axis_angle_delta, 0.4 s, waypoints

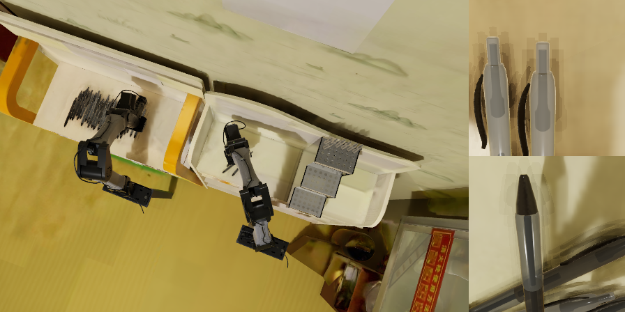R 304 -85 22, 0 -4 -100, 66 -75 3, 29. L 285 376 15, 11 -1 -99, 3 -100 2, 10. Camera 112 -140 1508, 13 5 -99, 36 -93 0

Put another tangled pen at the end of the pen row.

right position: -0.4 0.3 -0.9; rotation: 0.75 0.48 0.45 2.1; gripper: 2.8
left position: 0.0 0.5 -0.4; rotation: 0.91 -0.23 -0.35 0.8; gripper: 0.3
